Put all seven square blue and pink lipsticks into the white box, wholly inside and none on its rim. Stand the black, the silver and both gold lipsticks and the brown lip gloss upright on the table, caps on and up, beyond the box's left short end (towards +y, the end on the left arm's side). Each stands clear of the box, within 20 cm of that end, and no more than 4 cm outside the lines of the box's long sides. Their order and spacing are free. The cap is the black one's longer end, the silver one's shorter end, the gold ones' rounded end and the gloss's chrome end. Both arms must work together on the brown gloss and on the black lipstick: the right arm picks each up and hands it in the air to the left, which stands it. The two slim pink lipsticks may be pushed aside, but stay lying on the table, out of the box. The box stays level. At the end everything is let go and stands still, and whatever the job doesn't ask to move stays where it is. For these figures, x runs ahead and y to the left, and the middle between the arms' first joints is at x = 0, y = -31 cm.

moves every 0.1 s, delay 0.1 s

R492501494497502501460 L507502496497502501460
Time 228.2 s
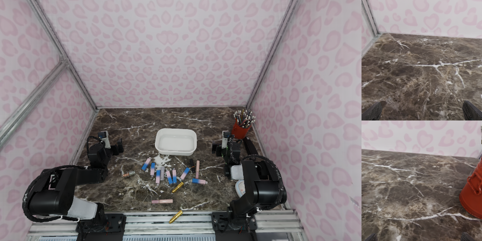C551 R561703375494541591600497508094 L407696375492530595599496510094

R485502487494505502460 L514504491494504501460
R475502479492507503463 L522505486491505502462
R472501473491510504482 L525505483489506503483
R479505473490512504491 L522509483488505503491
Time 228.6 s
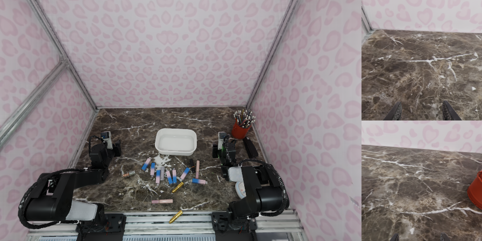C551 R552702371493546589600499509037 L413696372498536593600497504039

R482509471488514504500 L520513482487504504500
R484511470487516503500 L521513482486504504500
R482508471488515503500 L521510483487504504500
R481502473489516503500 L521506483488504504500
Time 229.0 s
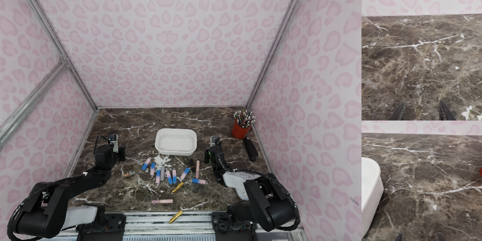C551 R541706362497557582600502502037 L422701366503549587600500496039

R481499474490518503500 L522505484488504504500
R485499477491517503500 L519504485489503503500
R486500475491518503500 L519505485488503503500
R486503473489518502500 L519505484487503503500
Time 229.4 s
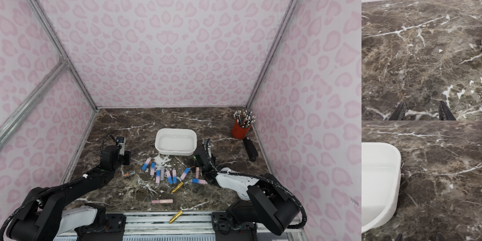C551 R532705355502565576600506493037 L430704360508559580599503488039

R488504476490515501500 L516502487490502503500
R488504475489516501500 L517502486489503503500
R487504473488518501500 L518503485487503503500
R491502479491514500500 L513500489490502502500
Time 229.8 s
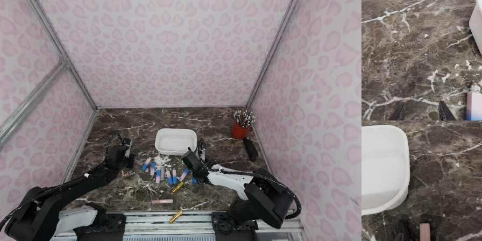C551 R524706349506573568598507483037 L436706356511568573598504482039

R491501478491515500500 L513502489489503503500
R493502476489516500500 L514507486486504504500
R485501474487516501500 L519507484483506504500
R483502473486515502500 L520506484483507504500
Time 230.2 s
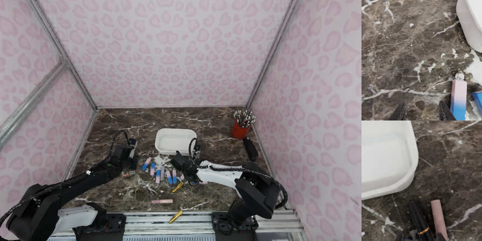C551 R515707342511581558595508471037 L443707352513577562596505474039

R494502478489513500500 L513505487487504503500
R497503479488512500500 L510506486486504503500
R497503480488511500500 L510505486486504503500
R495502481489510500500 L511502489488505502500
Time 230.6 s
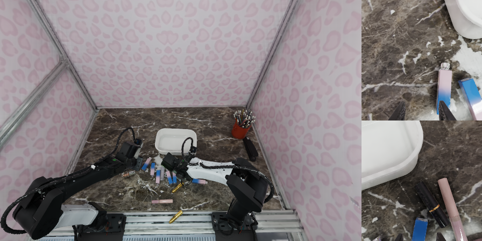C551 R510708338514587548591508459037 L447708349513585551595505468039

R495501482489509500500 L510502490489505501500
R497501483489508499500 L508503490489504501500
R498500485490508499500 L508502491489505502500
R499500486491507499500 L508501492491505502500
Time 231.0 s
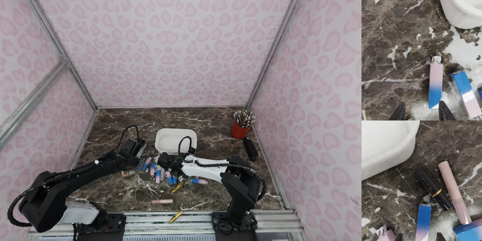C551 R507708336514590540588507453037 L449709347513589543594503465039

R500500486491506499500 L507500492492505502500
R500500487491506498500 L507501492492505502500
R499500488492505498500 L506500493492505502500
R501500490494504497500 L505499494494504501500
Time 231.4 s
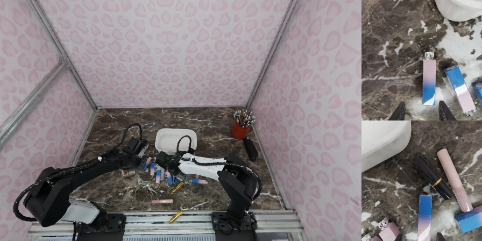C551 R505708334514593533585506447037 L451710346513592536592502462039

R504500491496503497500 L503499495496503501500
R505499492497502497500 L502499496497502501500
R505498493498501496500 L502499498
R505498494498500496500 L502498499
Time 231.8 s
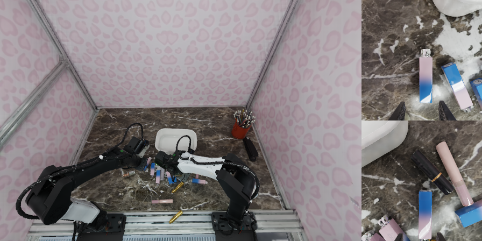C551 R504709333514594530583505445037 L452710345513593533592501460039

R505498495498500496500 L502498499
R505498496498500497500 L502498499
R504499498
R503500498
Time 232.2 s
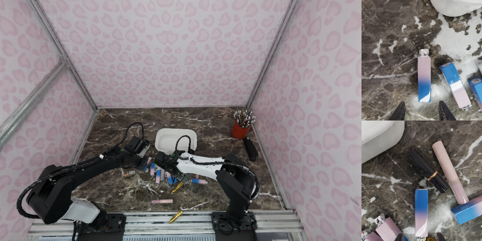C551 R505708332516594529583503445037 L452710344514594532591501459039

hold
hold
hold
hold
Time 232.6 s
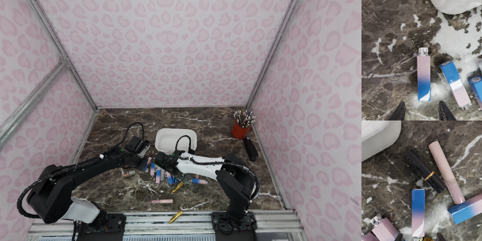C551 R506708331517594528583501445037 L452710344513594531591501459039

R501507504 L503506505
R503513508 L506512509
R503519508 L507517510
R504522507 L507516510502499498500
R504519505 L506512509503499497500
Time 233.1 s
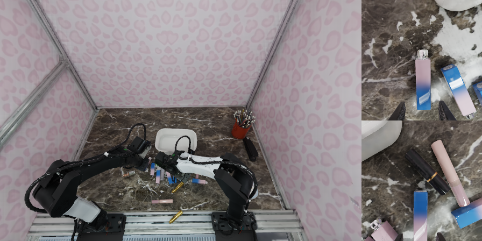C551 R506711332517595528583502445037 L453714345512595529591501459039

R503516505 L504512506503498498500
R502514504501499501500 L501514502
R503514504 L499515499
R503513503 L498513499
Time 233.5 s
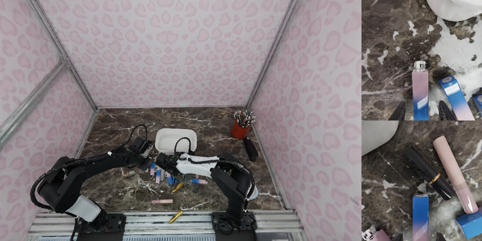C551 R506716333516595528583502445037 L455717348514594532591501459039

R503512503 L498513499
R504512503 L499513498
R505511502 L498513497
R505509502 L498510497
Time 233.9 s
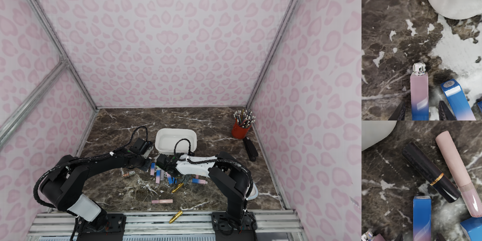C551 R506718333516595528583503445037 L455720348514594532591500458039

R505506502 L497507498
R504505502 L497506498
R505505502 L497506497
R505505502 L496506497
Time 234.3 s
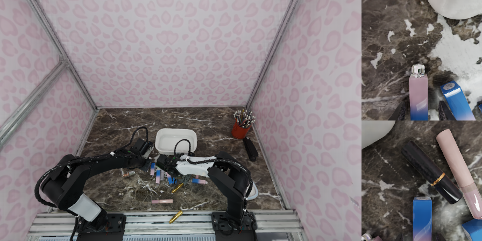C551 R506718333516595529583503445037 L456720348514594532591500458039

R504504501 L496506496
R502502501 L497505497
L498503499
hold
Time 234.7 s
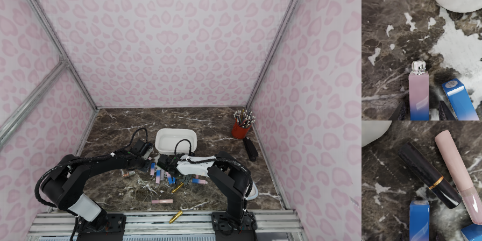C551 R507719333516595528584502445037 L455721347514594532591500459039

hold
hold
hold
hold
R501500500500500500462
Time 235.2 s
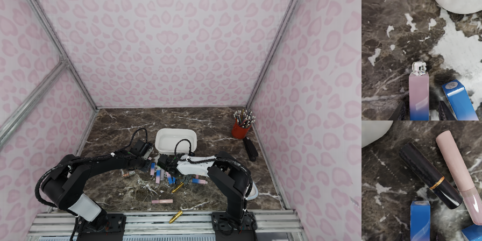C551 R507719333516595529584502445037 L455721347514594532592500460039

R501500500500500500462
R501500500500500500482
R501500500500500500482
R501500500500500500482
R501490500
R501481500
R501462501500499500490
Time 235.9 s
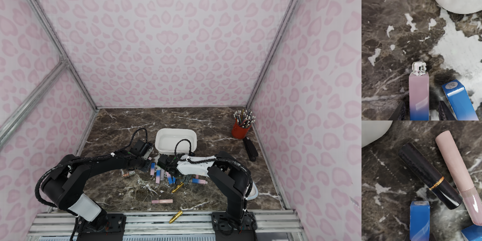C551 R508719333517595528584501445019 L455721347514594532592500460039

R499443502
R496433520502495502490
R500434533502492502490
R506450539500491499490
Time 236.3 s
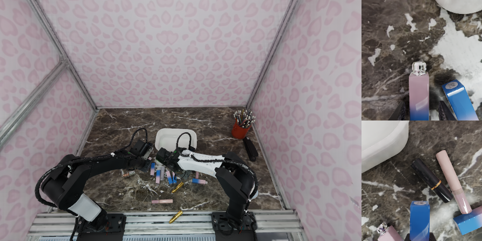C551 R506704339514594530585504447019 L455721347514594532592500460039

R508462537499490498490
R504470534499489498490
R501477535498488498490
R499480536498488498490
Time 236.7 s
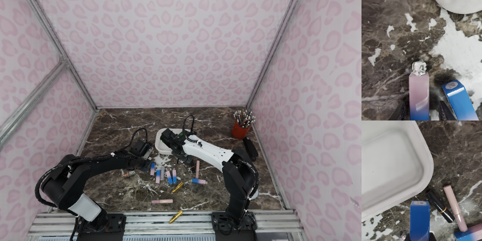C551 R509694353513594531588504452019 L455721347514594532592500460039

R498481535499488499490
R497483536499488500490
R496485538499488500490
R495488534499489501490
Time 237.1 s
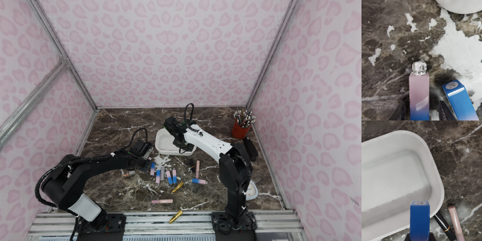C551 R510690365512594531592501460019 L455721347514594532592500460039

R496496535500489501490
R495503536500488501490
R494503529500490502490
R492512528501489503490
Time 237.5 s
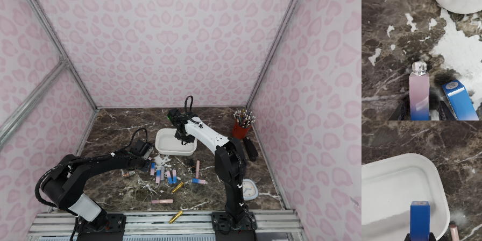C551 R511691374512595530594499467019 L455721347514594532592500460039

R490518526502488503490
R488525525503487504490
R490533521503487503490
R490535515503487503490
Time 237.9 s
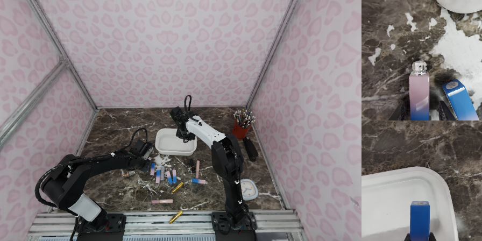C551 R512699380509595530597498476019 L455721347514594532592500460039

R488530514504487504490
R486516514505490505490
R486512514505490506490
R487511512505491505490
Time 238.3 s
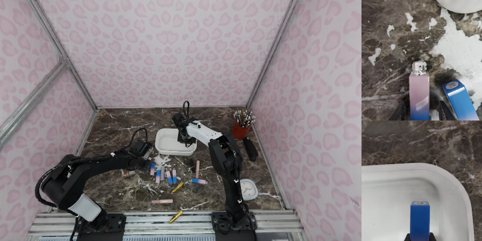C551 R512709381506595529599498486019 L455721347514594532592500460039

R489512509503492504490
R490511508503493504490
R489508509503495504490
R490508508503496504490
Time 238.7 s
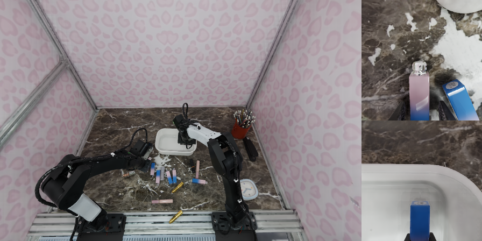C551 R512714382503595530600499494019 L455721347514594532592500460039

R490507508503497504490
R491507507503498504490
R492507507502499504490
R492507506502499504490
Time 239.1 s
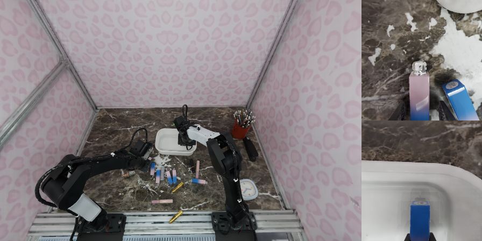C551 R511717382502595531600499495019 L455721347514594532592500460039

R492504506502499503490
R492502505502499503490
R491500506502499503490
R491499506502499503490
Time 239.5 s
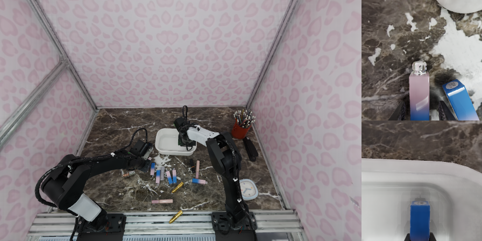C551 R511718382502595531600499495019 L455721347514594532592500460039

R492499506502499503490
R492498506502499503490
R492497505502499503490
R493497504502499503490
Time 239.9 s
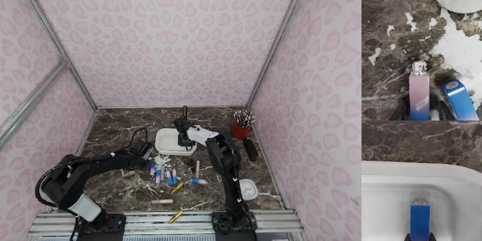C551 R511719382501595531600500496019 L455721347514594532592500460039

R495497503
R497497503
R499498501
hold
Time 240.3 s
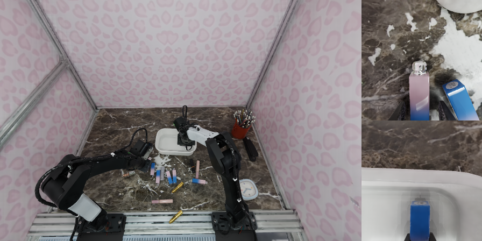C551 R510719383499595532600502496019 L455721347514594532592500460039

hold
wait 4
R500499500500500500519 L500500500500500500461
R500499500500500500519 L500500500500500500461
R500499500500500500517 L500500500500500500483
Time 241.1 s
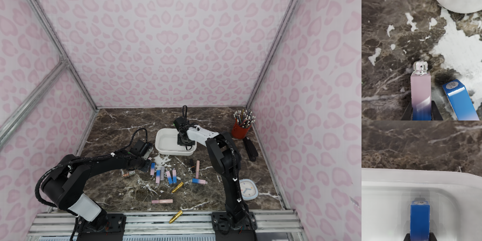C551 R510719383499595532600503496028 L455721347514594532592500460019

L500500500500500500483
L500500500500500500483
hold
R500489500 L500490500
R500479500 L500481500
R501461496500494500500 L500463500
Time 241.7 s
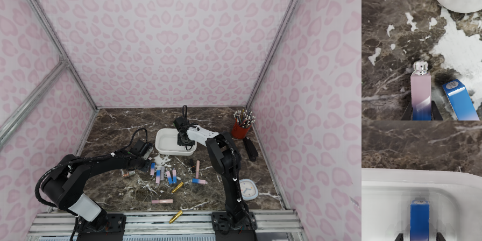C551 R510718383499595532600503496037 L455721347513594531592500460019

R503446491500489500500 L501445502
R508435479500482500500 L506431509503497498490
R512429471501479500500 L508428510502495499490
R517436460500476499500 L514439517500493500490
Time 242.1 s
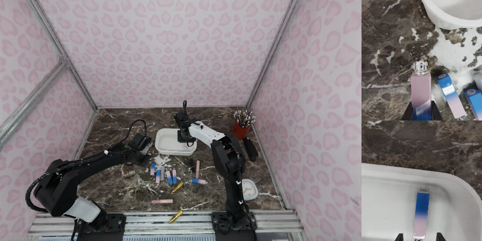C551 R510704381495594533600503507037 L456707349514594533592500461019

R521448450498475498500 L520450523498493501490
R523470445496476497500 L522471527497492501490
R522485445495477496500 L522487527496493502490
R519494452495480497500 L518494522497493502490
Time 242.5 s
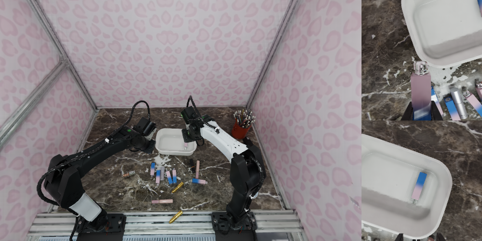C551 R515685369487593534595503530037 L464691359513593534594500466019

R517502454496480498500 L521495525499493501490
R517507454497480499500 L523495529500493500490
R515509459498482499500 L521496527501494499490
R513511462499481500500 L521502527501493499490
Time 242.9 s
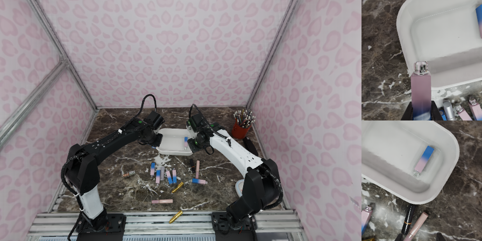C551 R522686353483595527587502549037 L472692369509594532596500472019

R511515464500480501500 L520507526501493499490
R509515470500483501500 L519505522501494499490
R508516471501481502500 L517512521501494499490
R507518471501478502500 L517516520502493499490
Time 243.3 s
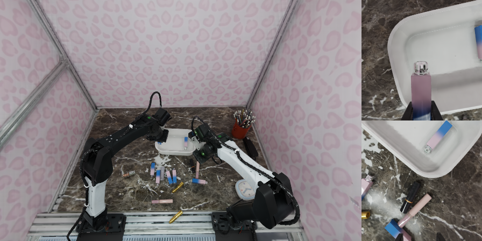C551 R526690344480595523579502562037 L477696376507594532597500476019

R505515477501482502500 L513511517502494499490
R505516477501481502500 L513515516503493499490
R504517477501479503500 L513516516504493498490
R507522472500476502500 L513520517505492498490
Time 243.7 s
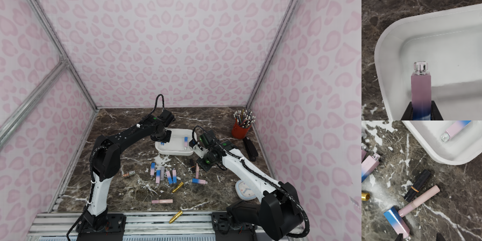C551 R529696335475595519565502576037 L480704379504595531598502482019

R506521472500474502500 L512522516504492498490
R501514481501480503500 L509514513504493498490
R500513483501480503500 L507512510504493497490
R499512484500480503500 L506511509504494497490
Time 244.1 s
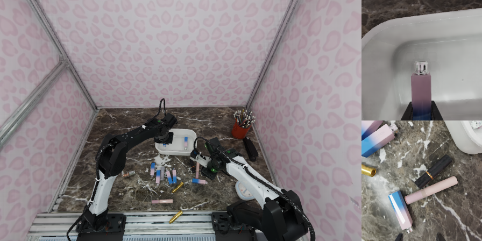C551 R532701329472595513550502587037 L481711381502595531599502487019

R501512484500482503500 L505512507503495498490
R501512484499483502500 L505514505502496499490
R500510485499484503500 L504514504502496500490
R499509486499485503500 L503513503502497500490
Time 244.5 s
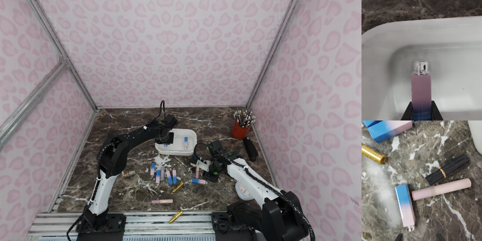C551 R533705326470595509533502594037 L482715383502594533600500492019

R499508487499486503500 L503511503502498500490
R499508486498487502500 L503510503
R500509486498488502500 L503510503
R500510485497489502500 L502510503
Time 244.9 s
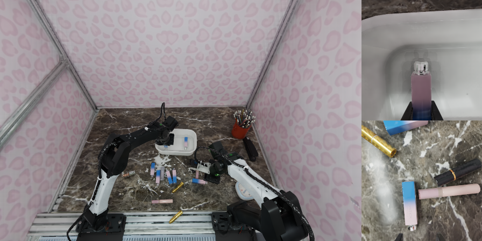C551 R534706324469595506522501597037 L482717383502594533600501493019

R500509487497492502500 L502508503
R499506489497495502500 L502505503
R499504491497497502500 L502503503
R499504491496498502500 L502503502
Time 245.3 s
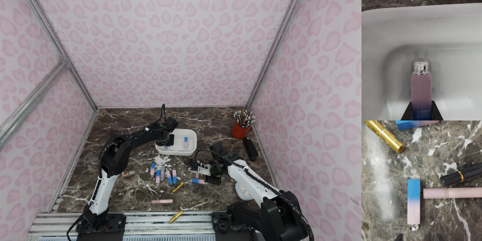C551 R534707323469595505515500599037 L482719383502594533600500493019

R499505491496499502500 L502503502
R499504490496499502500 L501503501
R499504491496500502500 L501502500
R499502494497500501500
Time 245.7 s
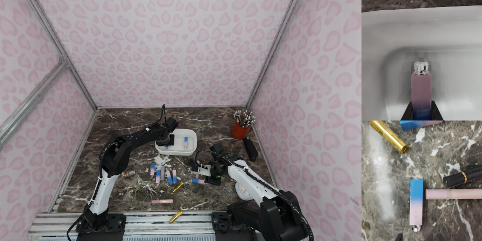C551 R534708322467594503514502599037 L482720383502594534600501493019

R500501496
R500501497
R500501498
hold
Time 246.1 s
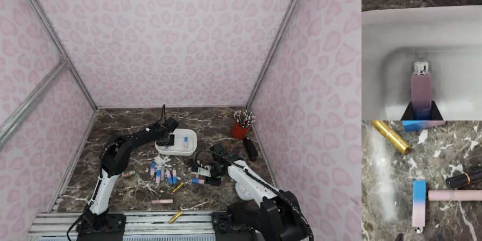C551 R534708321466594502514503599037 L483720384502594535600501494019

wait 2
R496507500
R492513501
R491518502
R491517506
R493512509503502501500
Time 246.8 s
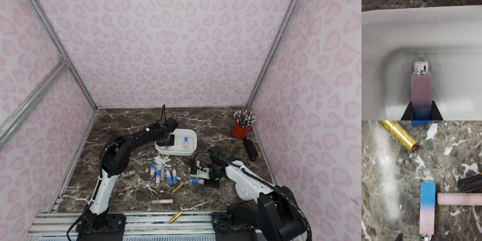C551 R533713319467594498513507599037 L483720384502594535600501494019

R494509510504502501500
R495508510504502501500
R496508508504501500500
R497507507503501500500
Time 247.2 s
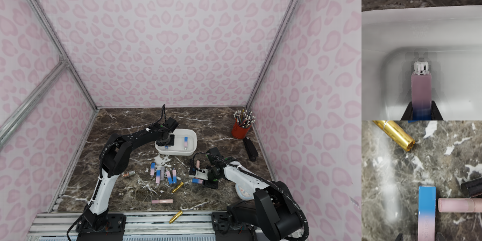C551 R532717320467594499514506599037 L483720384502594535600501494019

R497507507503501500500
R497507507503501500500
R498506506503501500500
R498503506503500500500
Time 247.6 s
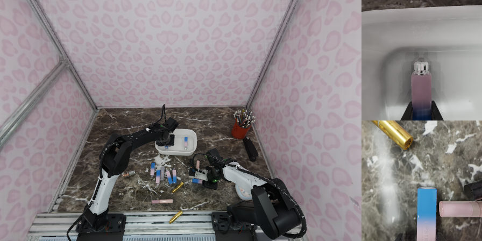C551 R532719320467594499514506599037 L483720384502594535600501494019

R498501506503500500500
R498500506
R498500505
R498500505
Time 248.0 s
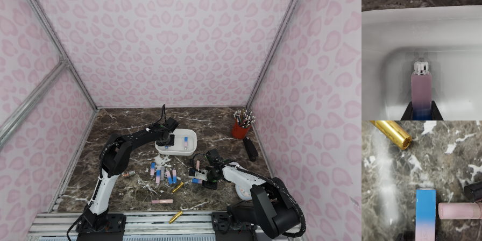C551 R531719320466594500514505599037 L483720384502594535600501494019

R499500504
R500500503
R501500503
R501500502
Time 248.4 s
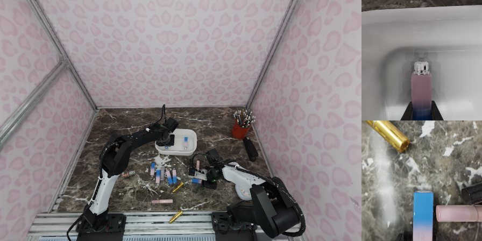C551 R531720321466594501514504599037 L483720384502594535600501494019

hold
hold
hold
hold
